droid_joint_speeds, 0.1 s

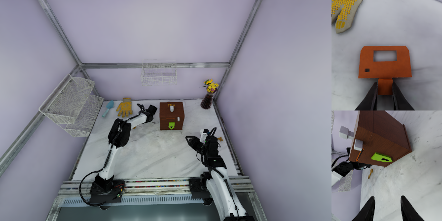R joints 0 36 19 -14 -30 47, 245 -214 155, 74 51 -44, -8 -59 -81, 39. L joints -29 140 107 -33 -34 -51, 525 120 17, 56 32 -77, 50 -87 0, 21. Camera -109 -49 904, 63 -2 -78, -3 -100 0

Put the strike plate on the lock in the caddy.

[0.00, 0.00, 0.00, 0.00, 0.00, 0.00, 0.58, 0.03, -0.33, -0.02, -0.29, 0.01, 0.05, 0.84]
